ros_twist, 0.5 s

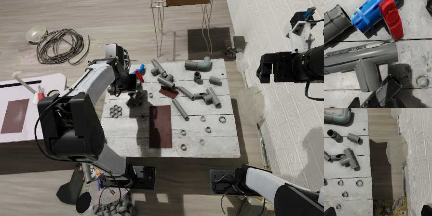R 273 -254 305, 45 1 -89, 0 -100 -1, 95. L 372 233 75, 28 1 -96, 2 -100 -1, 40. Camera 0 0 700, 39 12 -91, 5 -99 -11

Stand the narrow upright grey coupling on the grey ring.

right_twist: {linear: {x: 0.000, y: 0.000, z: 0.000}, angular: {x: 0.00, y: 0.00, z: 0.00}}
right_gripper: {position: 0.095}
left_twist: {linear: {x: -0.088, y: 0.083, z: -0.003}, angular: {x: 0.01, y: -0.03, z: 0.24}}
left_gripper: {position: 0.039}
